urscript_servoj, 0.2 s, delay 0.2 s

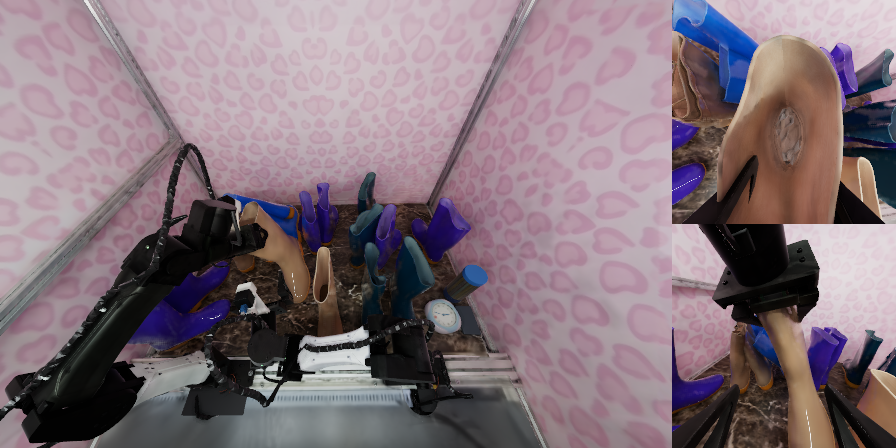R joints 87 110 71 55 75 -21, 185 138 281, 98 21 5, 21 -97 11, 92. L joints -31 73 92 -65 -12 -39, 293 167 335, 69 -18 -70, 8 -94 33, 58. Camera -45 -63 799, 64 0 -77, -1 -100 -1
servoj([1.5257, 1.9252, 1.2318, 0.9620, 1.3033, -0.3737]) # right
rq_move(3) # right
servoj([-0.5366, 1.2705, 1.6079, -1.1268, -0.2037, -0.6752]) # left
rq_move(96) # left

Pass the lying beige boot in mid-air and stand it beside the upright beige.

servoj([1.5265, 1.9781, 1.2387, 1.0377, 1.3307, -0.4098]) # right
rq_move(1) # right
servoj([-0.6851, 1.5101, 1.9428, -1.5651, -0.4054, -0.8180]) # left
rq_move(207) # left
